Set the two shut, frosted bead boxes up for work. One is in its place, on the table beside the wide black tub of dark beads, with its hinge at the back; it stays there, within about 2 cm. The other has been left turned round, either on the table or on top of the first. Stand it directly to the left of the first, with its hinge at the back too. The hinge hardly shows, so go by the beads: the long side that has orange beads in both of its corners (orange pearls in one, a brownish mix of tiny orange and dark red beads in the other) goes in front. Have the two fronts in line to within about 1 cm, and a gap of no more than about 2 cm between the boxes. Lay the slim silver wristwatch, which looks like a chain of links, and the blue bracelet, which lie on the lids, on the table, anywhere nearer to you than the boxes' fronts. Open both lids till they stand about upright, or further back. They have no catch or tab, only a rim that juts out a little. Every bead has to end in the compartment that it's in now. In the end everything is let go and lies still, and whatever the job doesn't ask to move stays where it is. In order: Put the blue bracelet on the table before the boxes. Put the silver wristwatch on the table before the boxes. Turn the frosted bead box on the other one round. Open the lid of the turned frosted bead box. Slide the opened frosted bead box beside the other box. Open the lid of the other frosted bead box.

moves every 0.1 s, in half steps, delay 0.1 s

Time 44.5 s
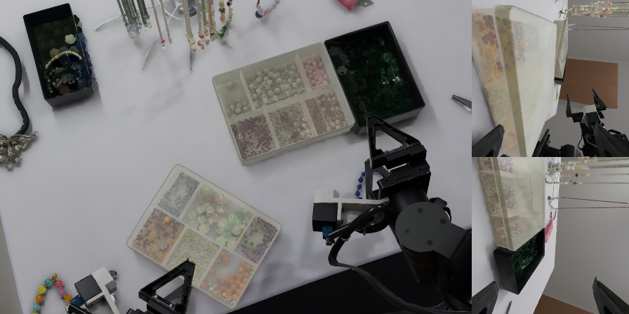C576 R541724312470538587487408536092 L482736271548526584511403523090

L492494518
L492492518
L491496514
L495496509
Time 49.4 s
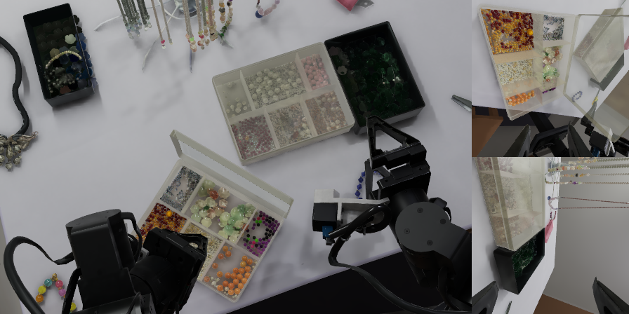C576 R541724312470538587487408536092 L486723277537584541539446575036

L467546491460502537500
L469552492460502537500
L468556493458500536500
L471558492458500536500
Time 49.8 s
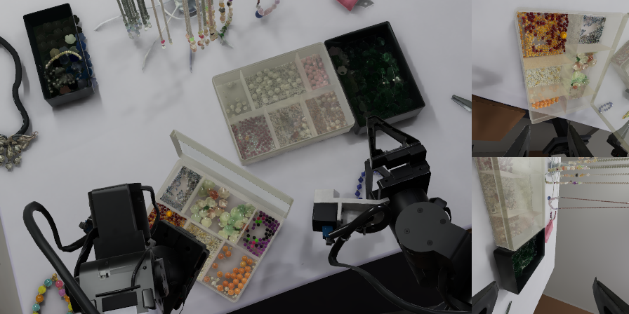C576 R541724312470538587487408536092 L484731275526595519548470582036

L471556492460500537500
L474540495473498531500
L475532500486496523500
L477528500494494517500
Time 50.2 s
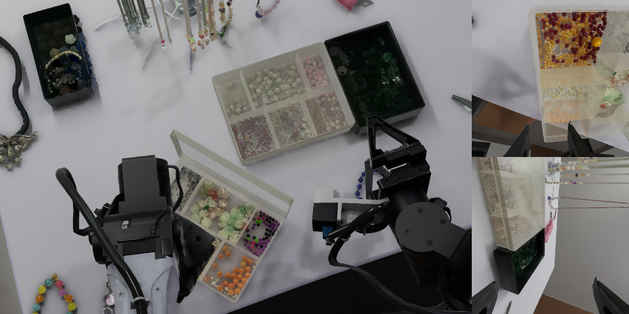C576 R541724312470538587487408536092 L483740274516599500554492584036

L482528498495494513500
L485532495494494511500
L487536487490494509500
L489536483490494509500
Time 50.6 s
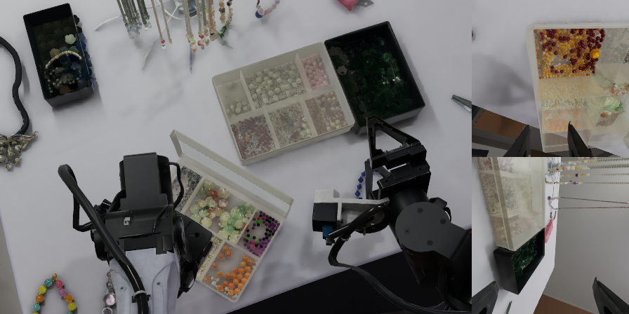C576 R541724312470538587487408536092 L482742275513599501554492584036

L488536481490494509500
L489536482490494509500
L489532482490494509500
L489526482490494509500
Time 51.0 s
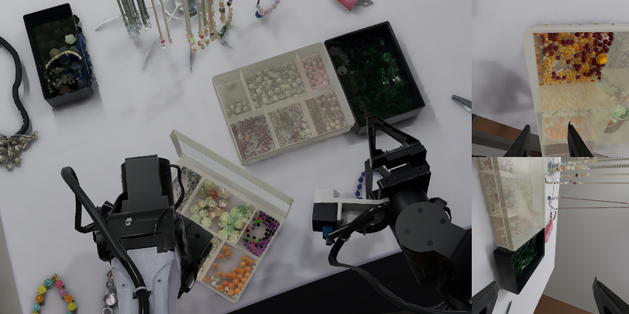C576 R541724312470538587487408536092 L481745275513599501554492584036

L489520483491494508500
L488518485491494508500
L488518485491494508500
L490516486493496508500
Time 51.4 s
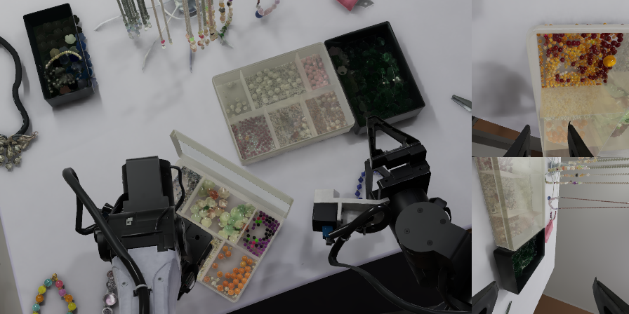C576 R541724312470538587487408536092 L481746274512599499553494584036

L492510491496496505500
L497504497
hold
hold
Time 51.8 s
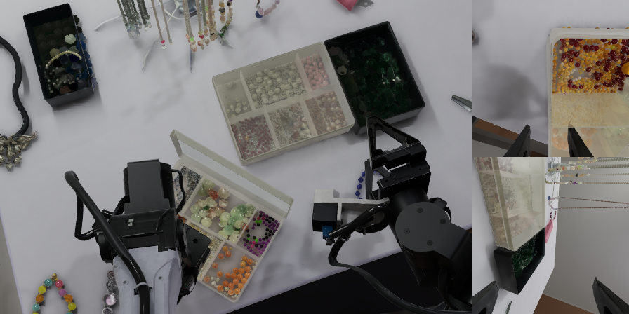C576 R541724312470538587487408536092 L480748273509600497552498586036

hold
hold
L502500501500502500464
L502500501500502500464
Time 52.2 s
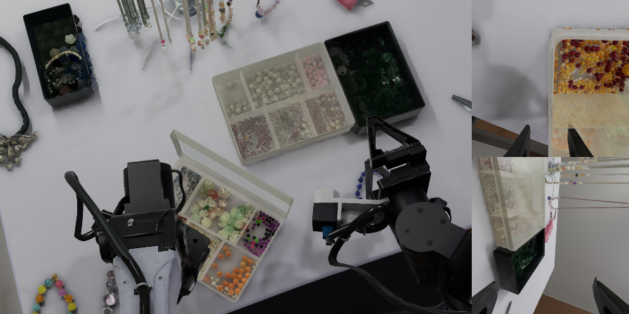C576 R541724312470538587487408536092 L480748273509600497551498586024

L502500501500502500488
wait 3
L498482499
L496464501
L482462504502484501499
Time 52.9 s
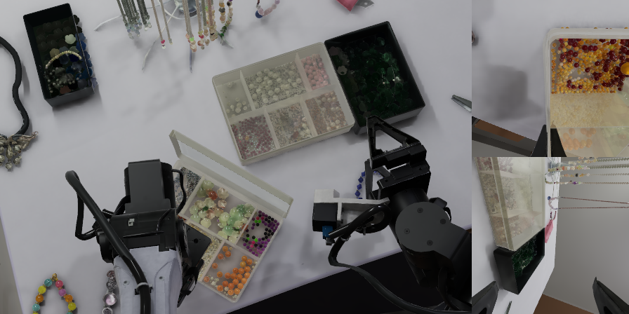C576 R541724312470538587487408536092 L480747273509600496552498586002

L469464510504468499499
L457470519508454501499
L448470522508444501499
L455470533510442501499
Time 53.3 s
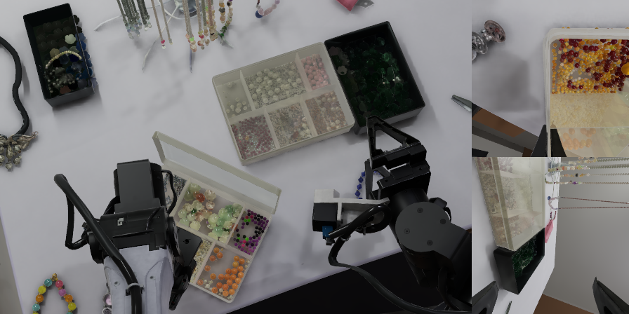C576 R541724312470538587487408536092 L477746271509599494541501591002

L465472545510442501499
L477472562510442501499
L485474573511440499499
L492474584511440499499
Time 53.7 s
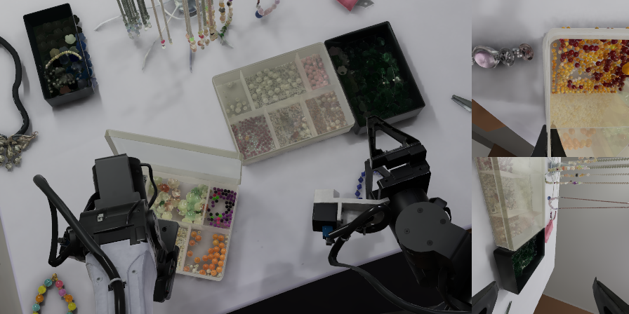C576 R541724312470538587487408536092 L472746275509600496516503599002

L499474590510440501499
L505474597510440501499
L510474601508440501499
R475514493504500501500 L506476589508452501499
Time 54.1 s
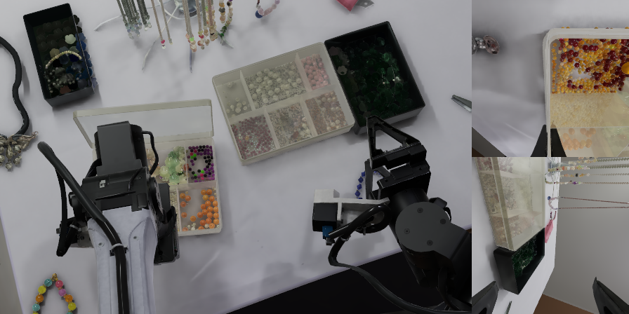C576 R541724312470538587487408536092 L473746289508600500485501599002

R449530489508500503500 L497478575508464501499
R442550484505502498500 L494478561508476501499
R468552487501506492500 L492480548508484503499
R479538499504508495500 L498482544508490503499
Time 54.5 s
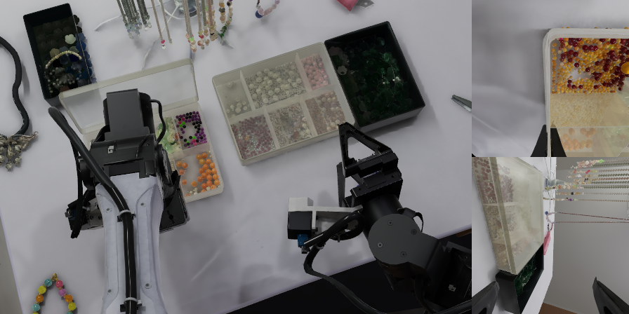C576 R532728311465534587488406532092 L474746297508600501472501596002

R476518509508508503500 L499482540508494503499
R476526509505506498500 L501484540508496503499
R478522507504506495500 L500484536506496502499
R477510507505504498500 L500484532506498502499
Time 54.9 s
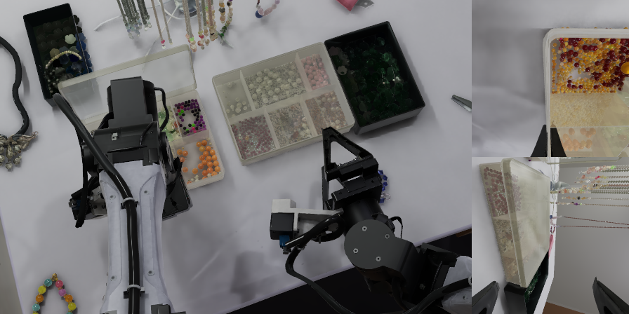C576 R528734312467532589489405530092 L474747301508600502469500595002

R474500508 L499486527506498502499
R471494509506502502500 L498486525
R473494510506502502500 L499486523
R474496508 L499488523
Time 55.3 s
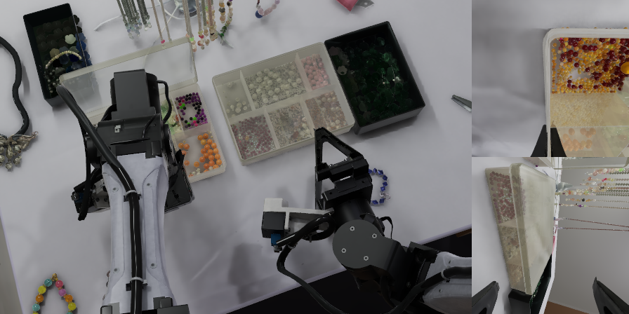C576 R525735313468531590490405529092 L475747304508600503469500595002

R472496507 L499488523
R477494505 L499488521
R482490504 L498486518
R486490504 L497486514
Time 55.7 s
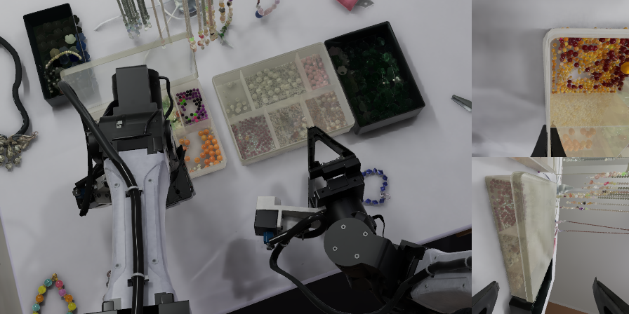C576 R524737313468531590489405529092 L475747305507600503469499595002

R486488504 L497486514
R487490502 L497488514
R487488502 L497488514
R489492502 L496488511
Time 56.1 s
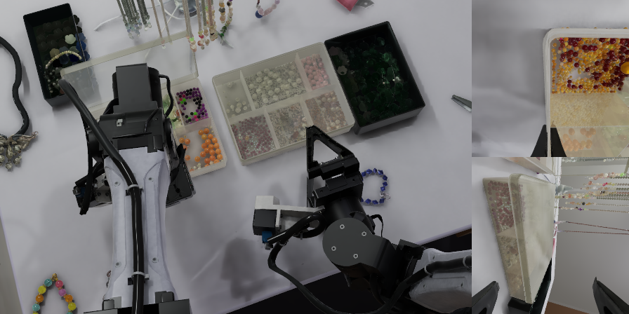C576 R523736314468530590490405528092 L475747305507600503469499595002

R495496502 L497488509
L497488508
L498488506
L498490506
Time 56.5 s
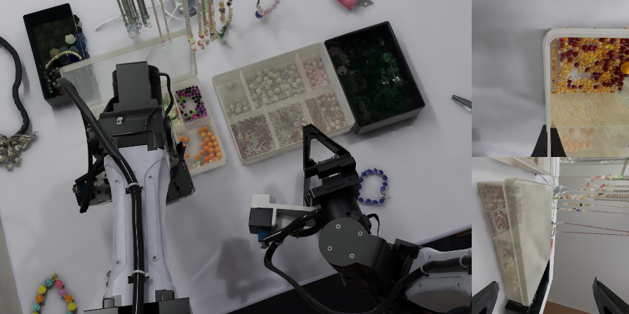C576 R522735314469529590489404527092 L475747306507600503468499595002

L501490504
L501492504
L499492502
L499494502
L499494502
L499494502
L500494500
L500494500
L500494500
L500494500
L500494500
L500494500
L500494500
L500494500
L500496500
L502500501
L504502501
L506506500
L508510501
L510514501
L513518500
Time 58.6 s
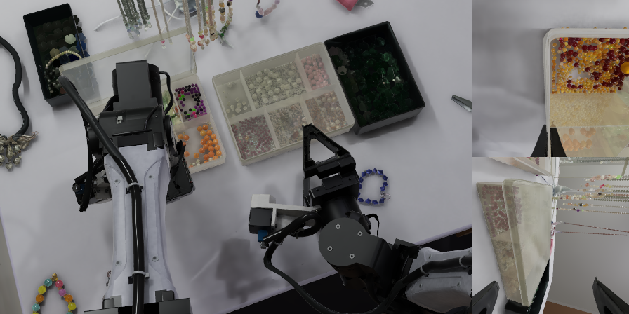C576 R522735314469529590489404527092 L475746306507600504468498595002

L511518498
L508518494
L507518492
L505518491
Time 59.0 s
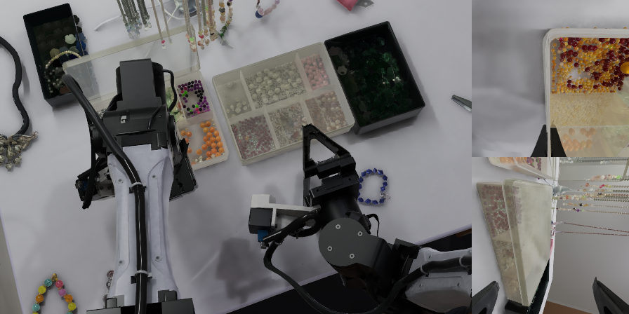C576 R522735314469529590490404527092 L476746308507600506469497595002

L505518491
L505518491
L505516491
L505514491
L504510495
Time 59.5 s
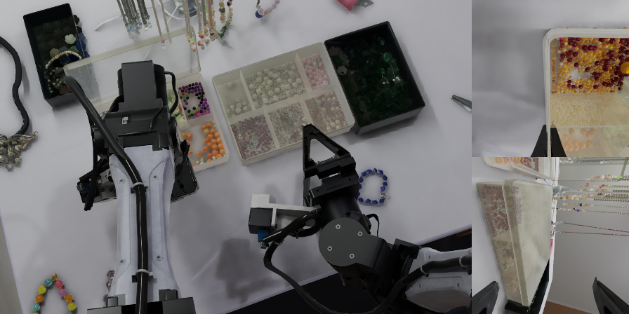C576 R522735314469529590490404527092 L476747307507600505468497595002

L501508496
L501508496
L501508496
L501506496
L501506496
L501506496
L501506496
L501506496
L501506496
L501506496
L501506496
L501506496
L501506496
L501506496498500499539
L501506496498500499539
L500502500500500500523
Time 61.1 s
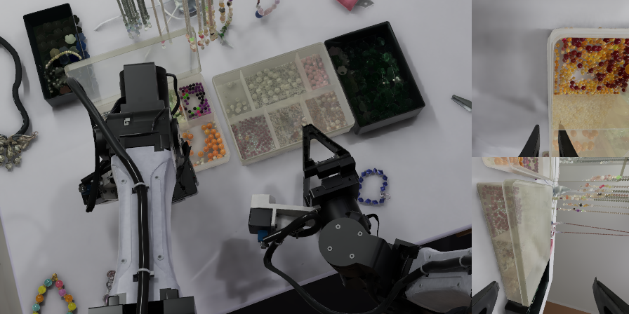C576 R522735314469529590489404527092 L477749306507600504468499595040

L496498505
L494498504
L494498504
L495468502502510505500
L495438502504522512500
L493432508506524513500
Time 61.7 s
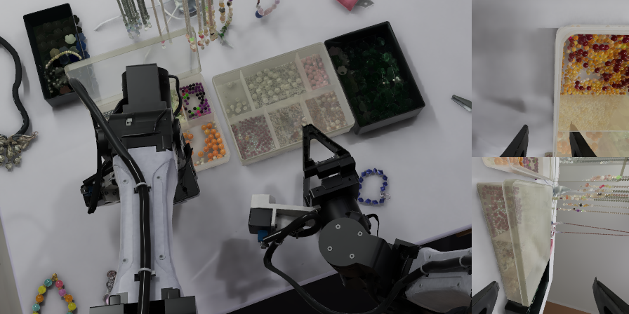C576 R522735314469529590489404527092 L477748305507600502469500595040

L485420499514530515540
L476412479513534517540
L474416470513532517529
R493506508 L468426453511532517511
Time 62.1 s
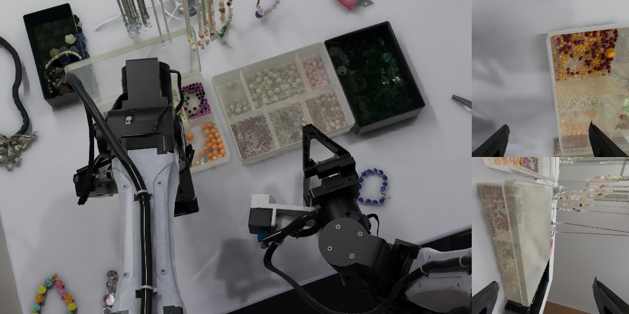C576 R522735314469529590489404527092 L476737303501600506483494598085

R487512519502502501500 L462440438507532517506
R485516525 L459448435504530518500
R492514525 L452442435504530518500
R497508527 L452442435506532519500
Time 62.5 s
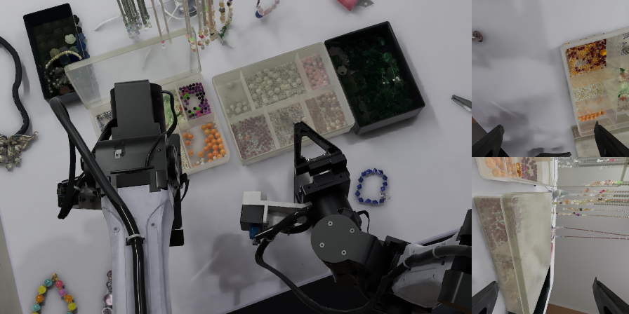C576 R519737316468528590491404526092 L473730295497600508495492600091

R498502525 L456446438505530516500
R500502519 L465460454504524514500
R502500513 L471468461502522513500
R503500510 L473474461500520513500
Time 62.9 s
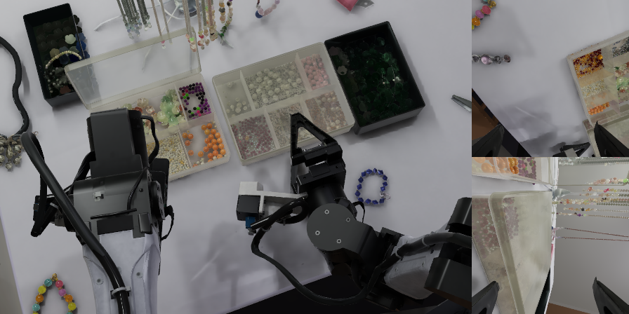C576 R518737319468528591491404526092 L467723287492599512509489599091

R503500510 L473472461501518511500
R506500508 L474470466502516511500
R506502508 L477474469501514509500
R505500510 L480478472501512509500
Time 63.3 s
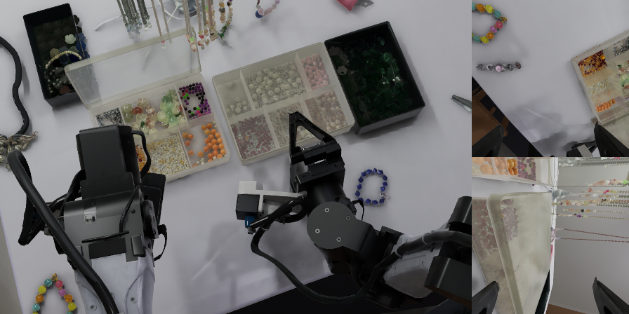C576 R518737319468528590491404526092 L465721283490599513515488598091

R505500510 L481482475499510508500
R504500508 L483482475499510508500
R502502505 L481480475501508509500
R503502503 L482482477502508507500
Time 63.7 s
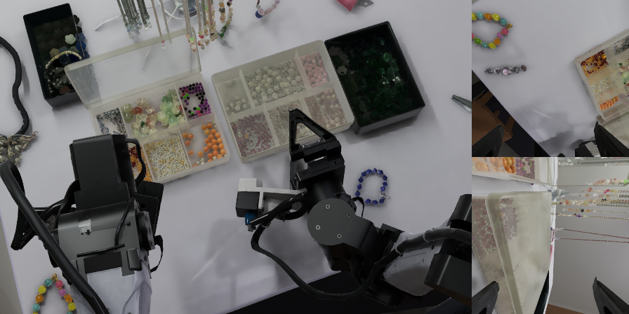C576 R518737320468528590491404526092 L464719281489598514519488597091

R503502503 L484484480500506506500
L486488485498504506500
L489490488498504506500
L489490490
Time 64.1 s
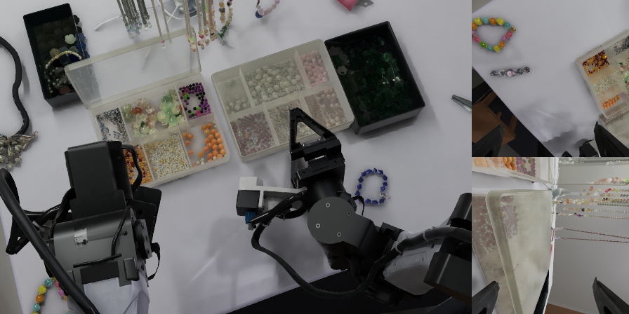C576 R518737320468528591490404526092 L463718279489598514521488597091

L489490490
L490490492
L493492496
L497496497
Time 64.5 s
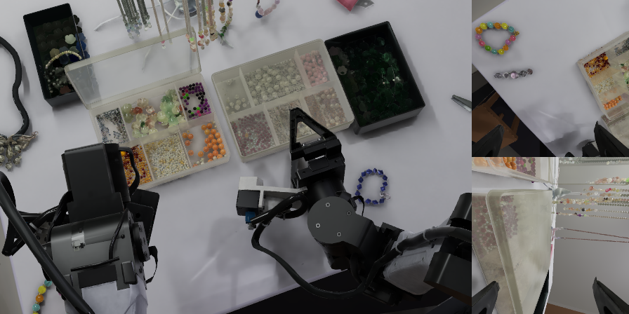C576 R518737320468528591490404526092 L462717278487598514523489597091

hold
hold
hold
R500500500500500500460
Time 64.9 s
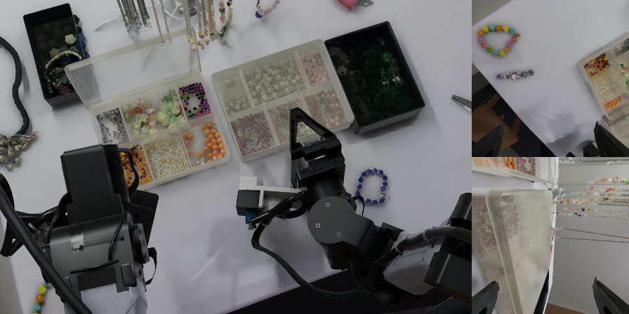C576 R518737320468528591490404526092 L462717278486598514523489597091

R500500500500500500460
R500498500500500500460
R498498499499500502474
R498496499499500502486
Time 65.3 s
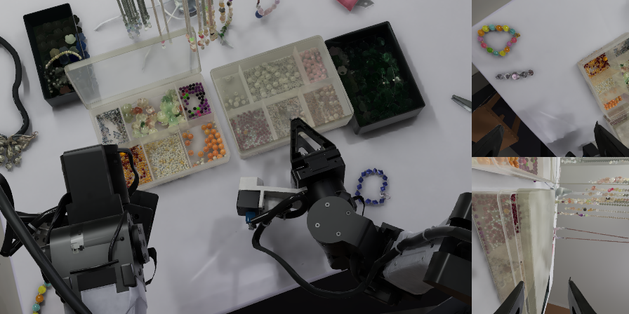C576 R518738320469529591489404527035 L462717278486598514523489597091

R498496499
R498494499
R498494499
R498494499
R494480511
R490468522
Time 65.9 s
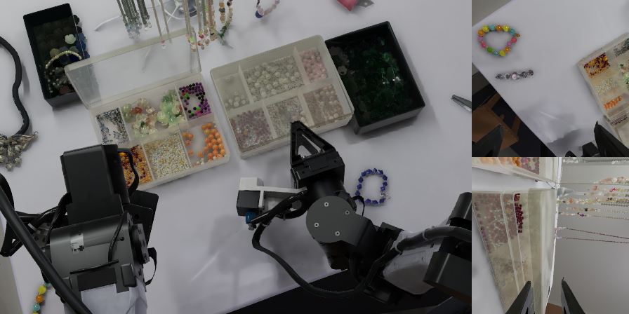C576 R518738320469530590488405527027 L462717278486598514523489597091

R483438537502494505510
R481418544502486505510
R472402558503480503517
R462392567505476504512
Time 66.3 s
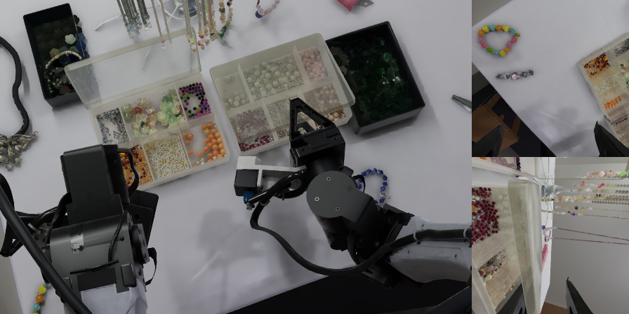C576 R518730327469531590489405529040 L462717278486598514523489597091

R453404577506472502513
R449418580504470499508
R450448578503468499500
R451472574501468496500
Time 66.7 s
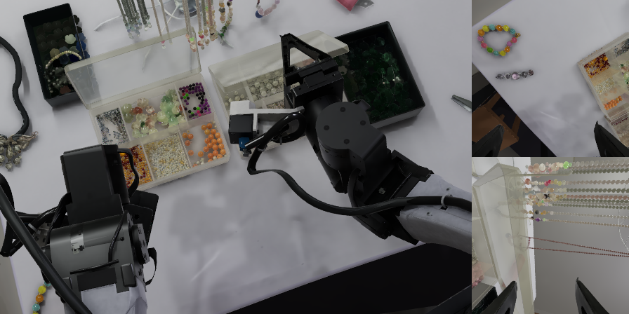C576 R513713342461528588490404526056 L462717278486598514523489597091

R455504557498474493500
R460518541496480492500
R468520527498484493500
R478520520498490493500
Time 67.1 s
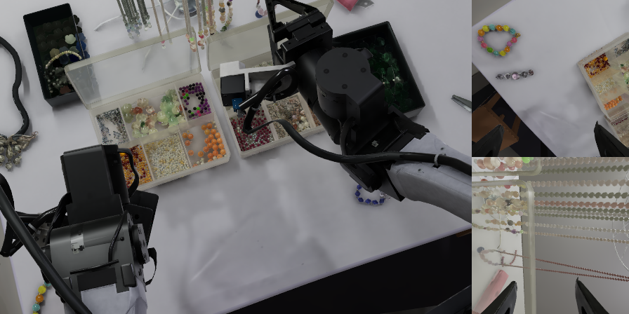C576 R508709352453527584488404524056 L462717278486598514523489597091

R495514484498492495500
R509506450498494495500
R514504439499496496500
R538502439492496491536
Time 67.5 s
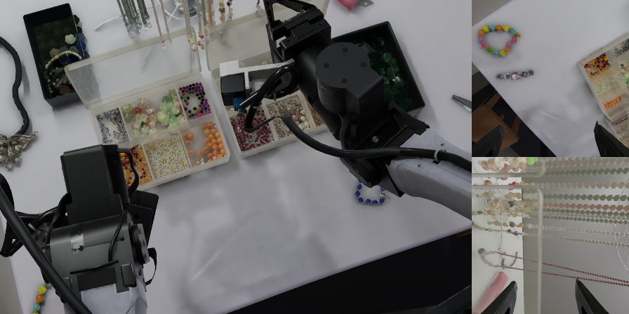C576 R508709351452528583487404525056 L462717278486598514523489597091

R557514445484496486536
R573516447480494485516
R553508461486494491500
R550512460486492491500
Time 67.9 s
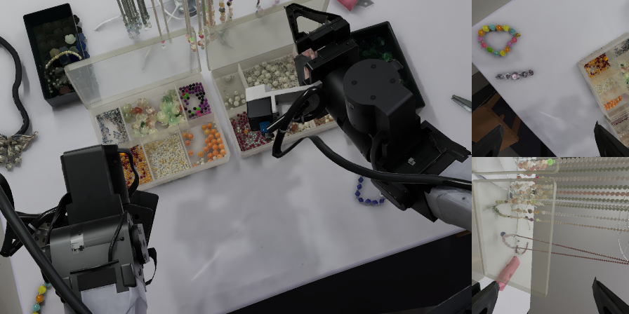C576 R517708343453537580481407532091 L462717278486598514523489597091

R556524454479490487500
R566524451478490484500
R547514461487490489500
R536514464488488492500
